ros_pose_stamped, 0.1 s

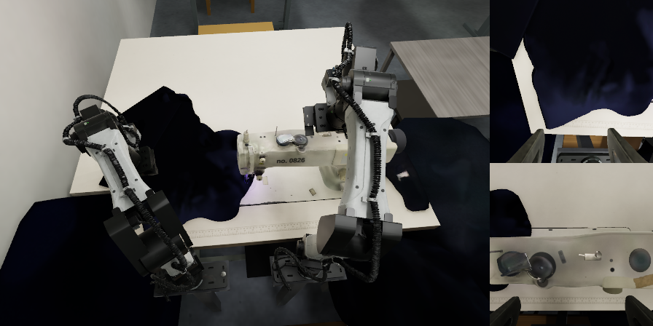R 274 -216 306, 45 0 -89, 0 -100 -1, 94. L 245 270 194, 22 -9 -97, 13 -98 12, 57. Camera -168 22 838, 55 -4 -84, -8 -100 -1
right_pose: {position: {x: 0.2744, y: -0.2156, z: 0.3058}, orientation: {x: -0.973, y: 0.003, z: -0.232, w: 0.002}}
right_gripper: {position: 0.0940}
left_pose: {position: {x: 0.2451, y: 0.2701, z: 0.1938}, orientation: {x: 0.990, y: 0.073, z: 0.110, w: 0.051}}
left_gripper: {position: 0.0571}

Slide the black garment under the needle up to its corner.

left_pose: {position: {x: 0.2394, y: 0.2839, z: 0.1546}, orientation: {x: 0.990, y: 0.079, z: 0.072, w: 0.088}}
left_gripper: {position: 0.0460}
